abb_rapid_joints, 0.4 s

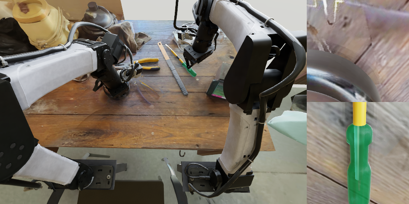R joints 7 131 117 -78 0 -28, 435 -173 68, -2 1 -100, 58 -82 -2, 50. L joints -17 101 67 -51 4 36, 313 126 41, 7 -8 -99, -79 -61 0, 32. Camera 54 -14 559, 38 1 -92, 2 -100 -1
T_ROB_R: MoveAbsJ [7.0,131.1,117.1,-77.6,-0.3,-27.9], vmax, fine, tool0;
T_ROB_R: g_MoveTo 49.5;
T_ROB_L: MoveAbsJ [-17.0,101.5,67.0,-50.9,4.0,35.8], vmax, fine, tool0;
T_ROB_L: g_MoveTo 31.8;

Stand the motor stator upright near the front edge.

T_ROB_R: MoveAbsJ [7.0,123.5,126.4,-83.6,-0.4,-28.0], vmax, fine, tool0;
T_ROB_R: g_MoveTo 50.0;
T_ROB_L: MoveAbsJ [-17.3,98.9,78.9,-64.2,3.5,35.5], vmax, fine, tool0;
T_ROB_L: g_MoveTo 0.0;
